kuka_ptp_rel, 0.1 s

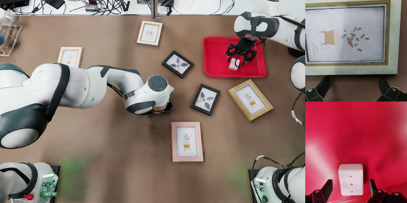R joints 13 43 -9 -92 15 119 17, 615 -444 31, -26 9 -96, -35 -94 0, 72. L joints -49 38 -12 -107 14 145 -80, 320 -15 9, 0 0 -100, 20 -98 0, 89. Camera 10 -22 973, 36 3 -93, 2 -100 -3

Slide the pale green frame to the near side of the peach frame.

R: PTP_REL {A1 0.06, A2 -1.04, A3 0.01, A4 -0.41, A5 -0.24, A6 -0.54, A7 -0.28}
R: GRIP(72.3)
L: PTP_REL {A1 -0.05, A2 0.57, A3 0.38, A4 0.95, A5 -0.09, A6 -0.27, A7 -0.98}
